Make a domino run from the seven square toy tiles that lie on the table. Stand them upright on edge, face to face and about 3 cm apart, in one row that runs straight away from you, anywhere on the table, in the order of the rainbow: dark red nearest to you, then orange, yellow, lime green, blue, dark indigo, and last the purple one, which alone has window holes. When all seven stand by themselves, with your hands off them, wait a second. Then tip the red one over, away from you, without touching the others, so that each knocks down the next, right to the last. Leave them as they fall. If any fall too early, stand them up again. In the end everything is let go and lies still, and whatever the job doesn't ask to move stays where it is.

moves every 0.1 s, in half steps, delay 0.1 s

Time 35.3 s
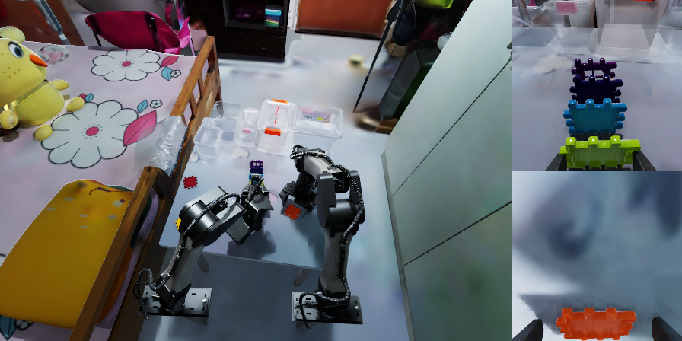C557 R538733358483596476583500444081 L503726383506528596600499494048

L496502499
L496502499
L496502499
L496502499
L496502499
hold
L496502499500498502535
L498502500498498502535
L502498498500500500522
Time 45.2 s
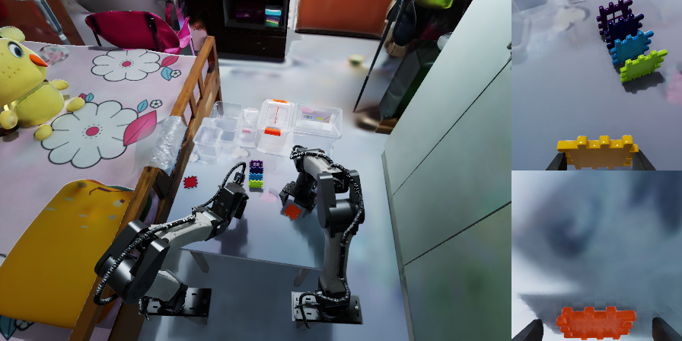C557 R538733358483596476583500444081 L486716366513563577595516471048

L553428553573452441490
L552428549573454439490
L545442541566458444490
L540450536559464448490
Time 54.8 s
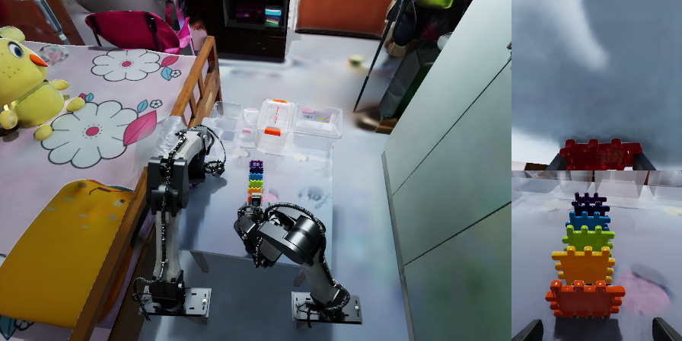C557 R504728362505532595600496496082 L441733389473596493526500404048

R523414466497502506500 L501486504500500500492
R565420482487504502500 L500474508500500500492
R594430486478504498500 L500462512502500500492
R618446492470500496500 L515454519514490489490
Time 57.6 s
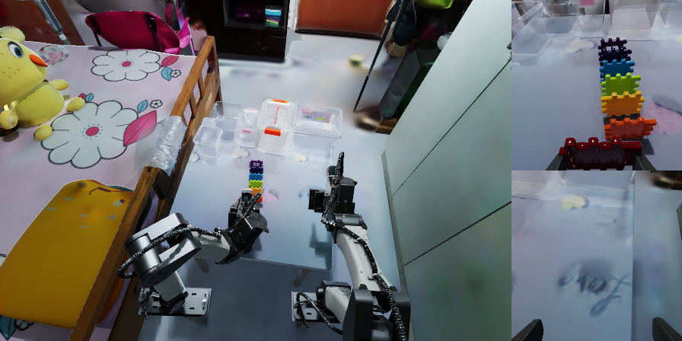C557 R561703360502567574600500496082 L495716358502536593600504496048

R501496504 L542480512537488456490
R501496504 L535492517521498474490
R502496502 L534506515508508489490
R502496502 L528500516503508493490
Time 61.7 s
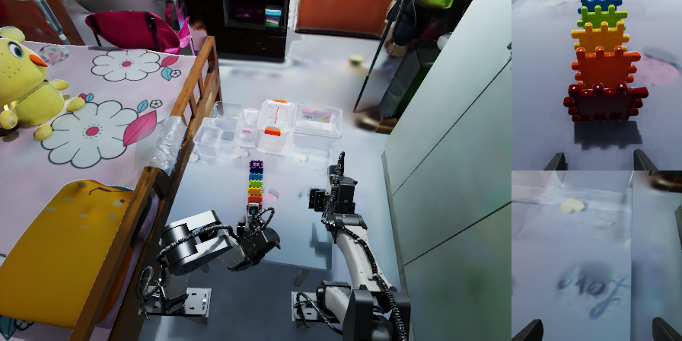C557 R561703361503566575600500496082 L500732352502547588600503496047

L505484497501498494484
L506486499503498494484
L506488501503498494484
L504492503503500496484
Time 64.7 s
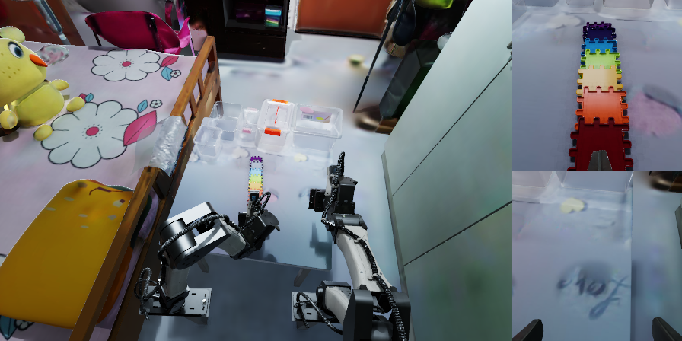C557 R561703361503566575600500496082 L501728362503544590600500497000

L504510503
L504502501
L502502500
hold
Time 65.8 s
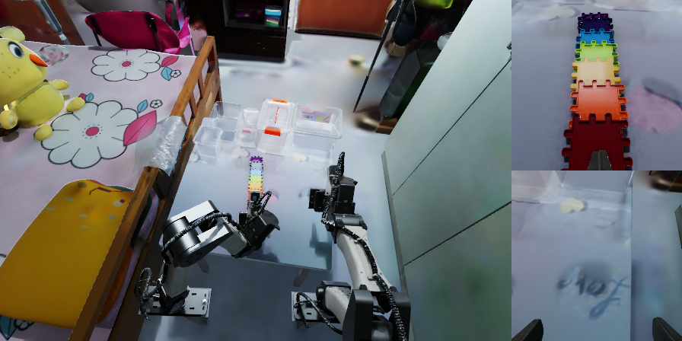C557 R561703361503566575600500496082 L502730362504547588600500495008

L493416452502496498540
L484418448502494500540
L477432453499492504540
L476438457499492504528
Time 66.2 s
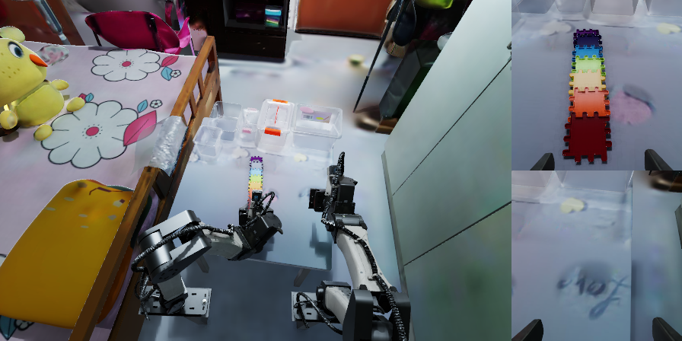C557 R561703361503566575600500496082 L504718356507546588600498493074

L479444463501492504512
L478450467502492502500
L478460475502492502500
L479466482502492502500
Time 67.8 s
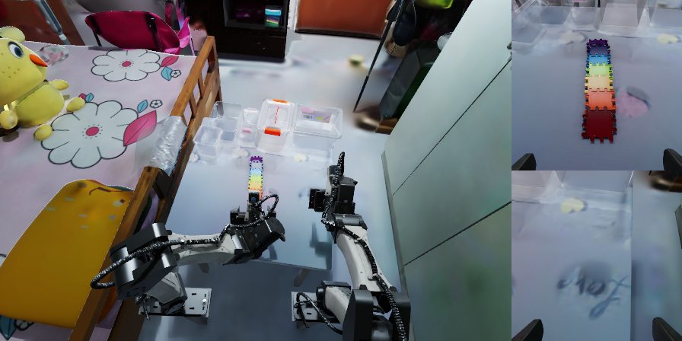C557 R561703361503566575600500496082 L501707350503546589600500497093

hold
hold
hold
hold
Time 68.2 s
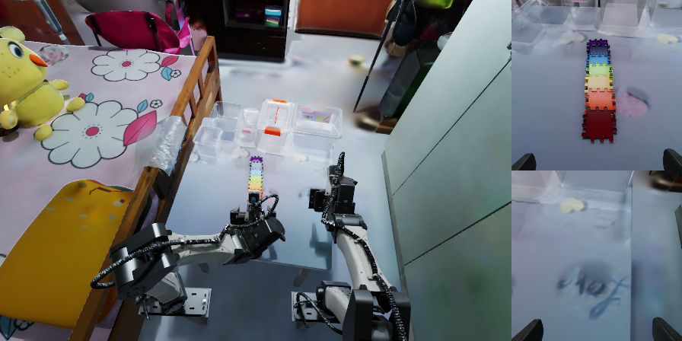C557 R561703361503566575600500496082 L501707350503546589600500497093

hold
hold
hold
hold
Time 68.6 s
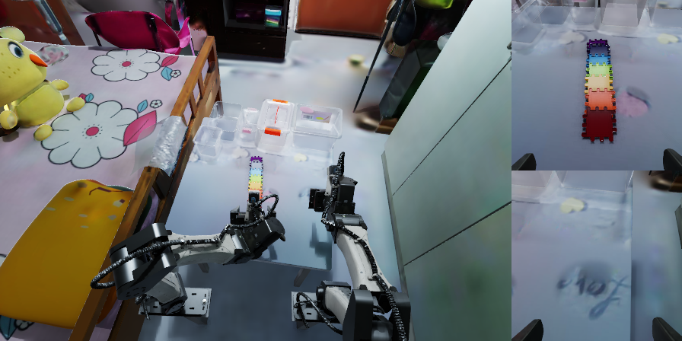C557 R561703361503566575600500496082 L501707350503546589600500497093

hold
hold
hold
hold
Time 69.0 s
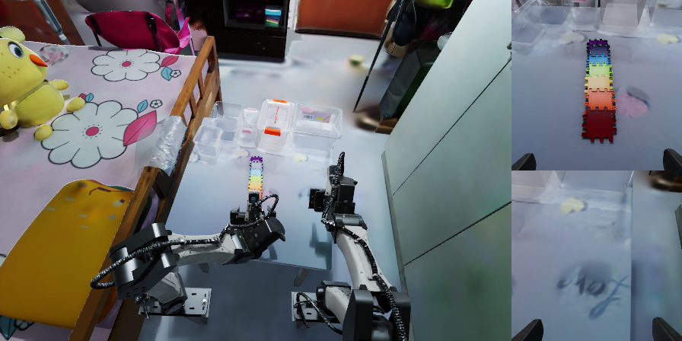C557 R561703361503566575600500496082 L501707350503546589600500497093

done
